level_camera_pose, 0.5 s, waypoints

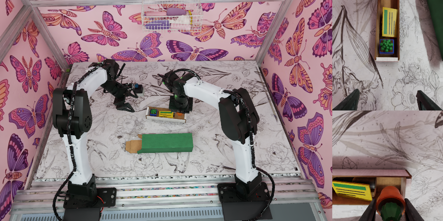R 66 811 523, 2 99 16, 99 0 -12, 35. L -152 782 548, 57 82 -5, -11 1 -99, 78. Camera 877, 0 84 54, 100 0 0
R516703381502599516599500488035 L462695387557582495489501401078

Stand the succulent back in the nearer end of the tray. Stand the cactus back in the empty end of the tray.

R516709381502599517599500488025 L462695387557582495489502401078
